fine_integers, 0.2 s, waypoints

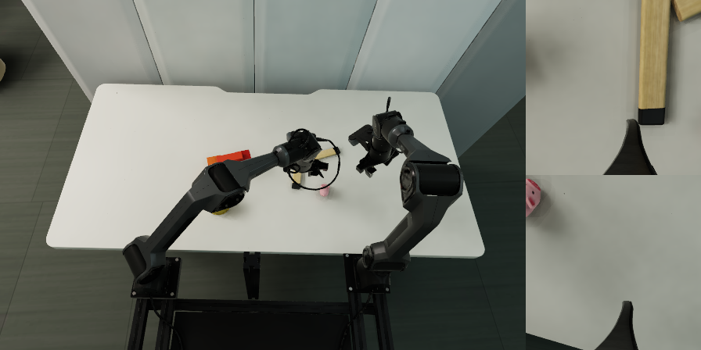R 296 -357 143, -6 -21 -98, 53 -83 15, 60. L 314 -123 90, 17 -3 -99, -16 -99 1, 59. Camera -189 25 1021, 47 -3 -88, -2 -100 2
29650,-35747,14294,28325,8069,-1708,5999,31435,-12304,9032,31012,-2439,2672,5909

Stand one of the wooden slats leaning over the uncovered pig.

29637,-35762,14333,28329,8017,-1645,5882,32100,-12336,5325,31023,-2261,2623,5944
